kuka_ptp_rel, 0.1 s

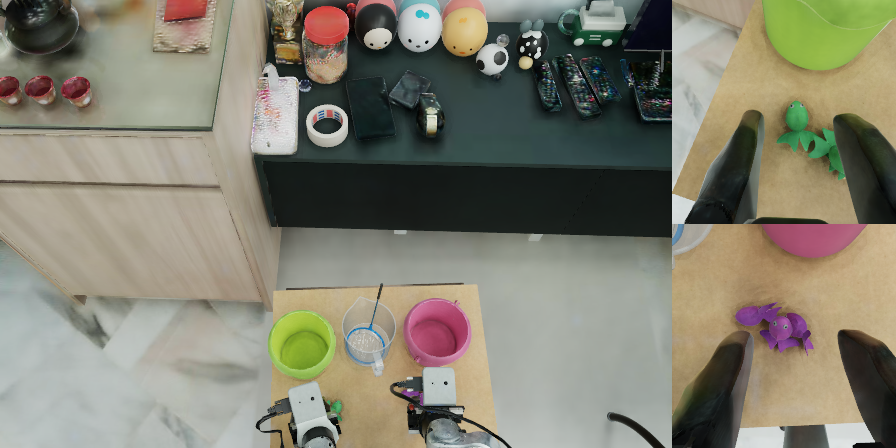R joints -28 -39 31 -24 90 36 -73, 261 -115 245, 58 -3 -82, -6 -100 -1, 43. L joints -23 22 -38 -18 -67 19 78, 267 91 236, 66 16 -73, 23 -97 0, 37. Camera 59 32 1295, 46 -1 -89, -5 -100 -2

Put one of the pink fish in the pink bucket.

R: PTP_REL {A1 0.02, A2 0.13, A3 0.01, A4 0.00, A5 0.19, A6 0.00, A7 -0.21}
R: GRIP(43.7)
L: PTP_REL {A1 0.33, A2 -0.23, A3 0.40, A4 0.09, A5 0.61, A6 0.36, A7 -0.29}
L: GRIP(37.9)
